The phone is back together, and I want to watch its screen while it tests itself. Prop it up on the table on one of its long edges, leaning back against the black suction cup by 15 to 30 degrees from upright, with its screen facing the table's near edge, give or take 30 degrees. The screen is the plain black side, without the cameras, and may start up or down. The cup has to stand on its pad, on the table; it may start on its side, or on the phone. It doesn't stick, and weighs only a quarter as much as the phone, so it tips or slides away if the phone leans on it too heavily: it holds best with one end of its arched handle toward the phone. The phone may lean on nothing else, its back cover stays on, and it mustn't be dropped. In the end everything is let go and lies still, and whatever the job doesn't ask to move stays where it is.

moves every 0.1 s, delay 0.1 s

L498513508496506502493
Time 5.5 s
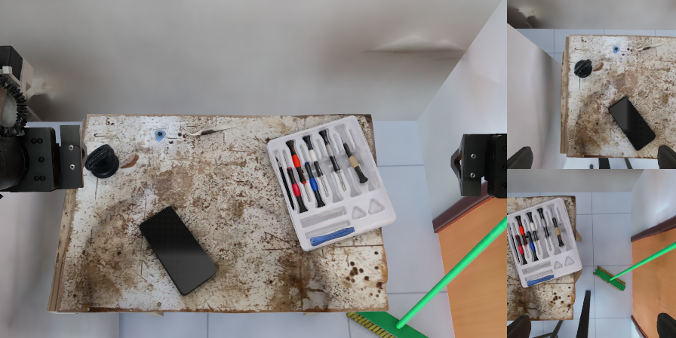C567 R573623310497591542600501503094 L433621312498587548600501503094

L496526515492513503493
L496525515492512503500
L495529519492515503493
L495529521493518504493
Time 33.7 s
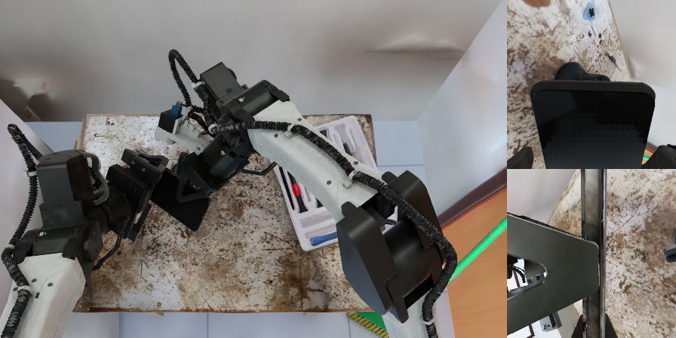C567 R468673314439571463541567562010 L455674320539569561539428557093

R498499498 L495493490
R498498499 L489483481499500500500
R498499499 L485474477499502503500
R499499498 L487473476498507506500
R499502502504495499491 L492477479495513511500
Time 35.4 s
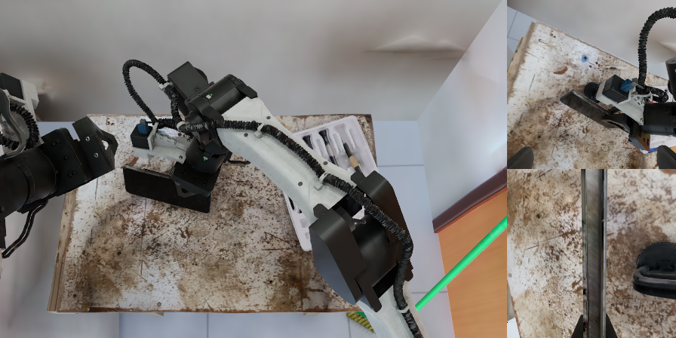C567 R467681318463590475520534592010 L439630315514581557592468524093

R504515508505497496491 L485494486490515521500
R504515507504498496491 L487499487490513518500
R504514507503498496491 L492506488490509513500
R503513506503499497491 L493507490490508510500
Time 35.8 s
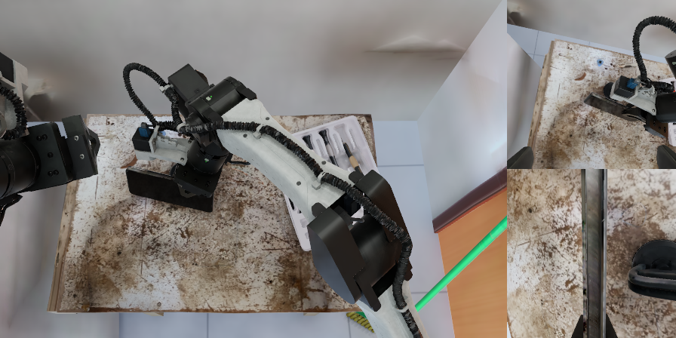C567 R468682320465591477519531593010 L435623314505583556598485514093

R502508504 L493507492491507509500
R501502503 L493504494492507509500
L493505494492506508500
L494505494492506508500
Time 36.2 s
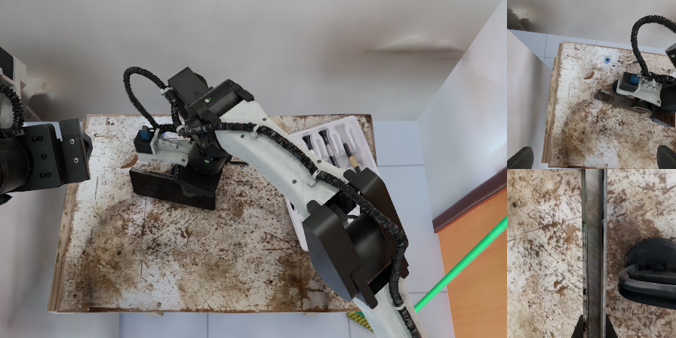C567 R468685321466592479519529594010 L434620313501584555599493509093

L494505494492505508500
L494506494492505507500
R500498499 L496508495492504506500
R500497500 L497511496492504504500
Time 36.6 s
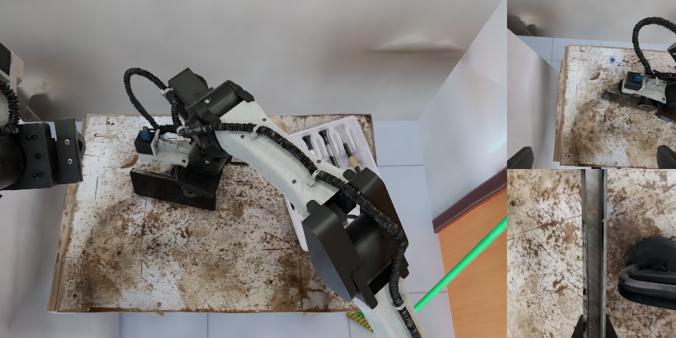C567 R468685321467592478519529594010 L433617313499584555600498506093

R500497500 L498513496492503503500
R500497500 L499513497492502502500
R500497500 L499512497493502501500
R500497500 L499512497493502501500
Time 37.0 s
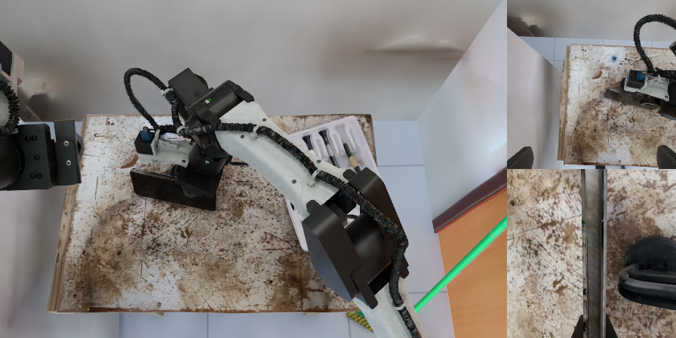C567 R468685321467592478519529594010 L433618312498585553600499505093

R500497500 L499510497494502501500
R500497500 L499507497496501501500
R500498500 L500504498
R500498500 L500502499
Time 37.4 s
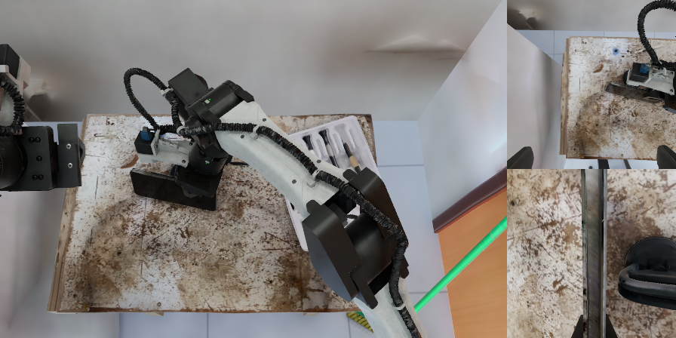C567 R468685321467592478519529594010 L433620312498587549600501503093

R500498500
R500498500
R500498500
R500498500
R500498500
R500498500
R500498500
R500498500
R500498500
R499498499
R499498500
R499498500
R500498500
R499498500
R499498500
R500501501
R500504502
R500504502
R500506502
R500509503
R500509503
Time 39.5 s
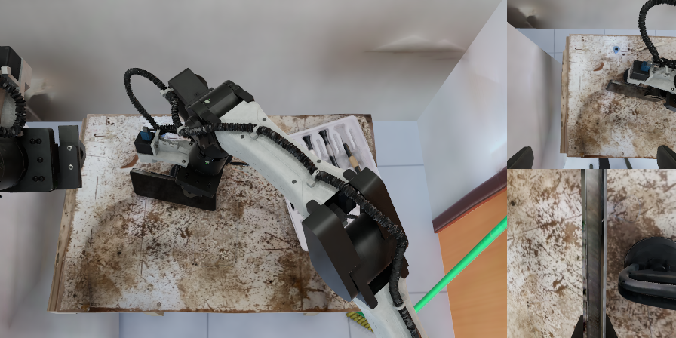C567 R468685321467592478519529594010 L433621312498587548600501503093

R500511502
R500513501
R501513501
R500510501
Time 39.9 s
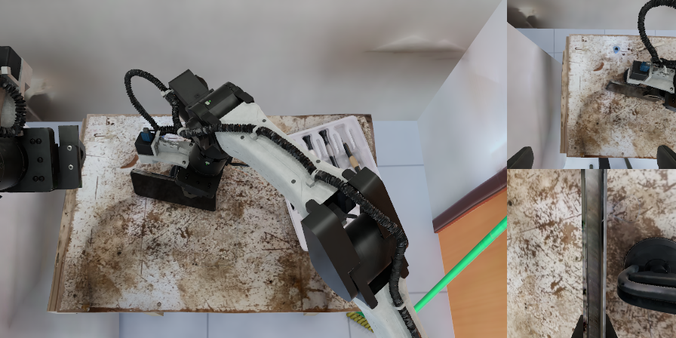C567 R468687320467592478519529594010 L433621312498587548600501503093

R499508502
R499507502
R500507502
R500507501
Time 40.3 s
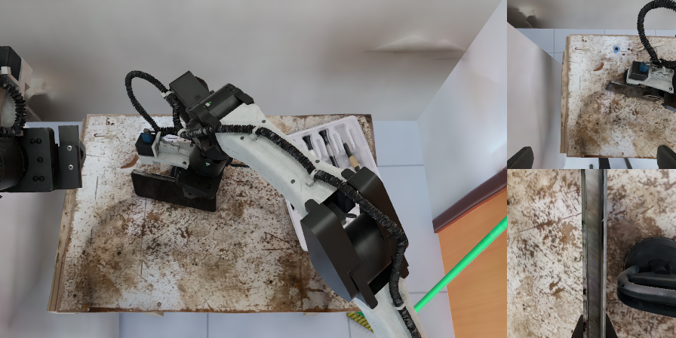C567 R468687321466592479519529594010 L433621312498587548600501503093

R500507501
R501507500
R501506501
R501505500
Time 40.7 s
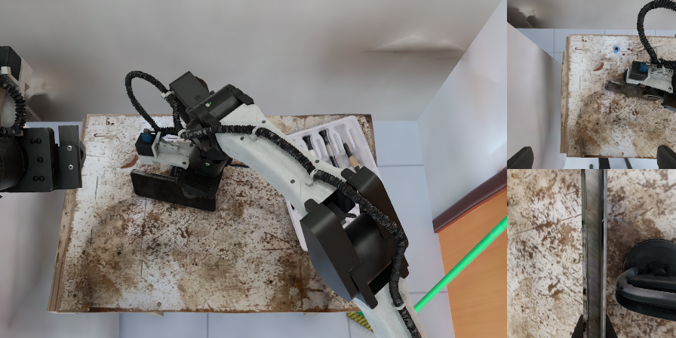C567 R468687321466592479518529594010 L433621312498587548600501503093

R501504500
R501505500
R501504501
R501504500
R501504500
R501504500
R500503500
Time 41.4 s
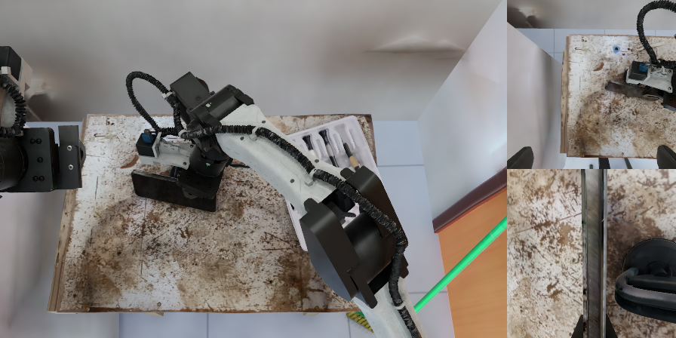C567 R468688321466592478518529594010 L433621312498587548600501503093

hold
hold
hold
hold
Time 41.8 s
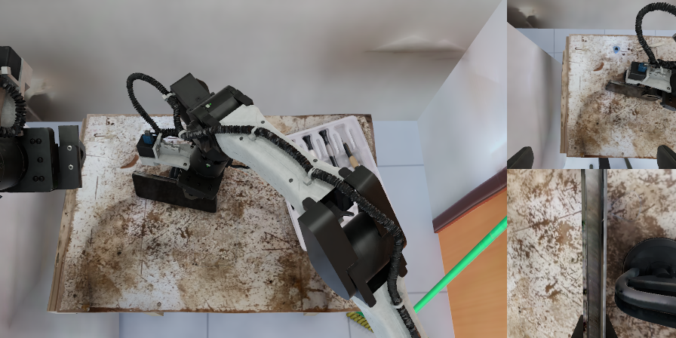C567 R468689321466592478518529594010 L433621312498587548600501503093

R500500501
R500502502
R500501502
R500501502
R500501502500500500514
R500502502500500500505
R500501502
R500502502
hold
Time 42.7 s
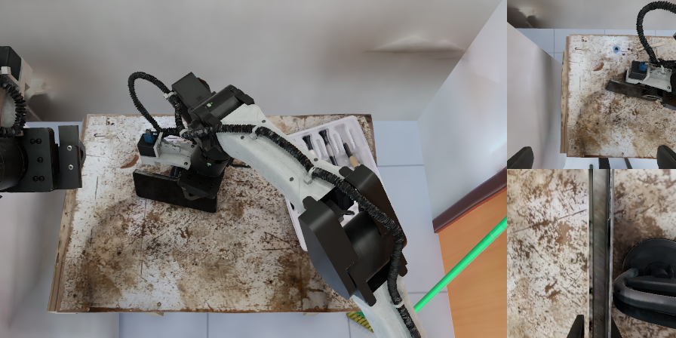C567 R468689321466591478518530594014 L433621312498587548600501503093

hold
hold
R501500500500500499517
R501500500500500499517
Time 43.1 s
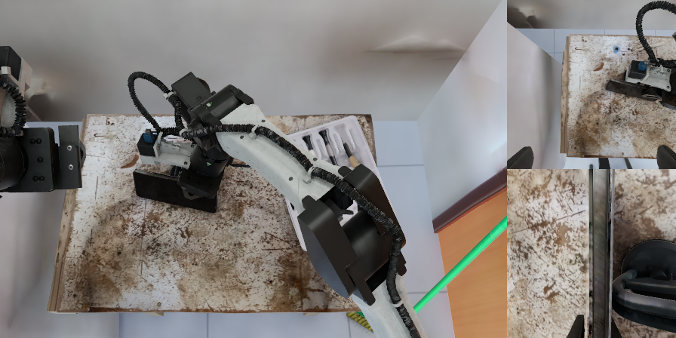C567 R468689321466591478518530594022 L433621312498587548600501503093

R501500500500500499510
hold
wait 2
R502490502
R502480505
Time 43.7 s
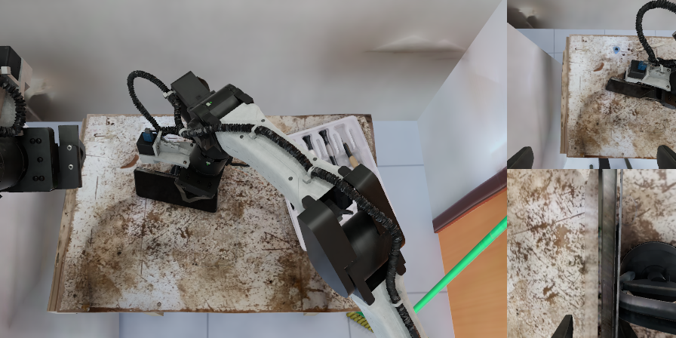C567 R467688322465591478518529594031 L433621312498587549600501503093

R505471507
R510468505
R527469496498506496505
R540470488498511494505
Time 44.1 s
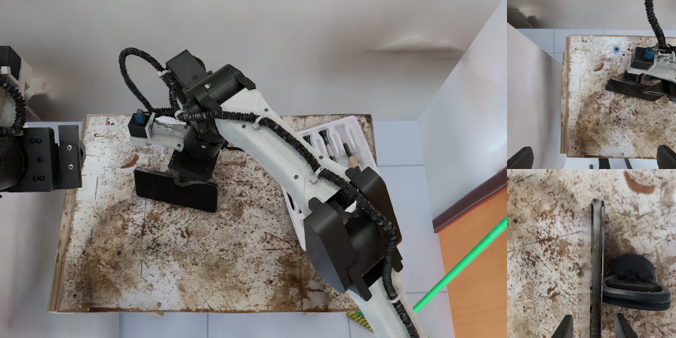C567 R466678327462591482517526595033 L433621312498587549600501503093

R552465481499516494507
R552445486504520497505
R549436491508522500507
R548439493509523500505
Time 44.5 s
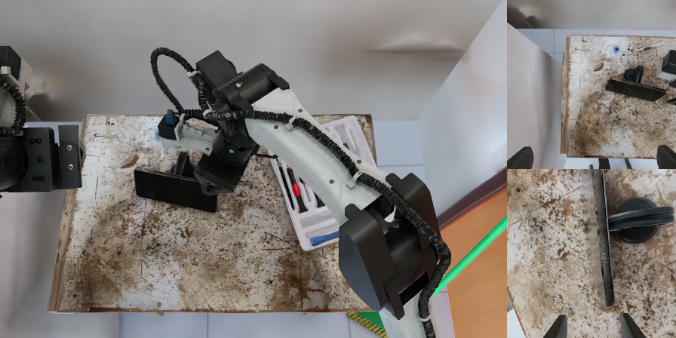C567 R483670321466593484533527590042 L433621312498587549600501503093

R549448491508523499508
R550454490506523498505
R536468493505517498500
R522480495503511498500
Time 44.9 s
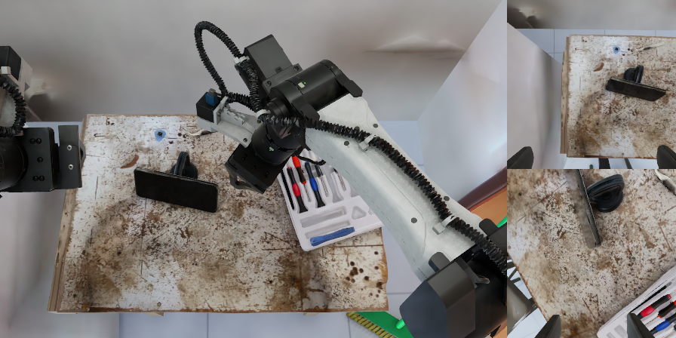C567 R496655320464593499550520584049 L433621312498587549600501503093

R512492494501506498500
R508498493499505498500
R508497493499504498500
R508497493500503499500
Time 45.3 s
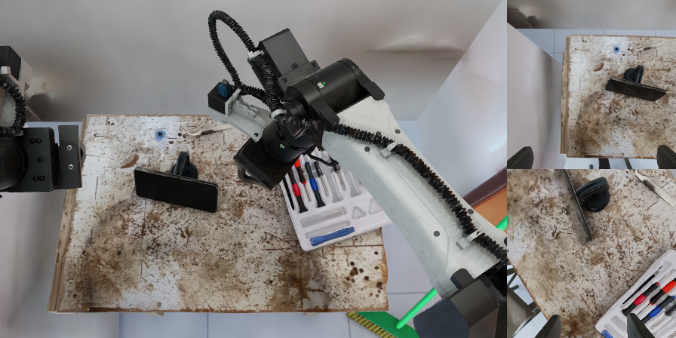C567 R497654320465594500553520582049 L433621312498587549600501503093

R506495493
R505493495
R502493499
R501497500
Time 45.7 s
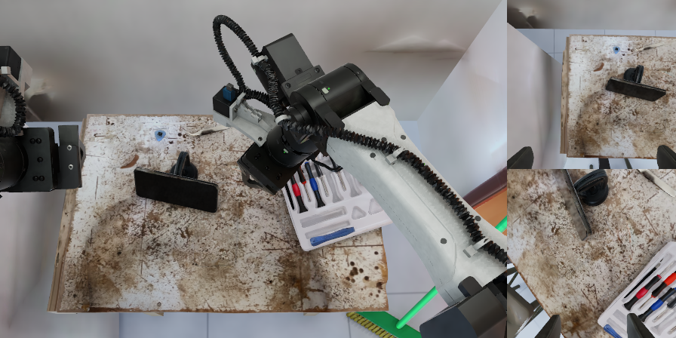C567 R499653319465594502555519582049 L433621312498587549600501503093

hold
hold
hold
hold
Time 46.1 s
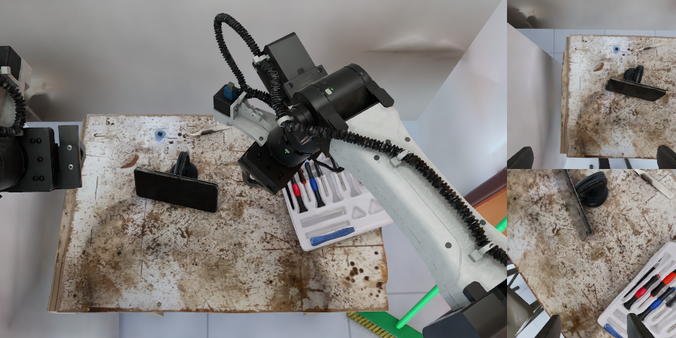C567 R499653319465594502555519582049 L433621312498587549600501503093

hold
hold
hold
hold
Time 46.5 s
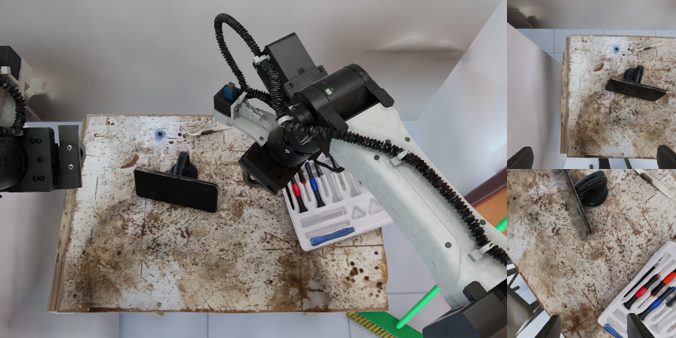C567 R499653319465594502555519582049 L433621312498587549600501503093

hold
hold
hold
hold
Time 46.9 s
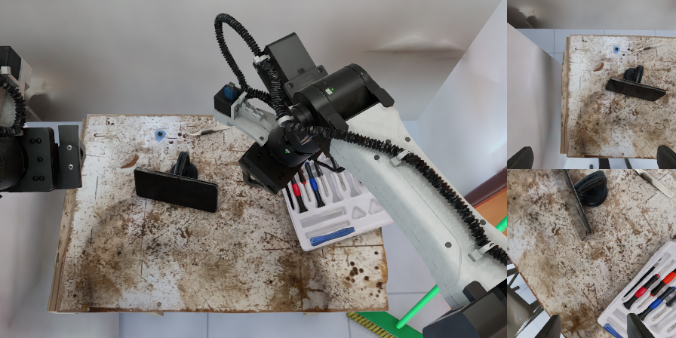C567 R499653319465594502555519582049 L433621312498587549600501503093

done
